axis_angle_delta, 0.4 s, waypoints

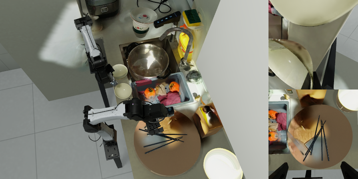R 273 -354 311, 47 -1 -88, -1 -100 1, 95. L 98 115 65, 36 13 -92, -87 -30 -38, 6. Camera 80 -708 1440, 9 44 -89, 97 -23 -1

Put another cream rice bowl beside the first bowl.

right position: 0.3 -1.0 -2.1; rotation: -0.38 0.70 0.60 1.4; gripper: 3.4
left position: -0.1 -0.1 -0.1; rotation: -0.77 0.63 0.06 0.3; gripper: 3.4
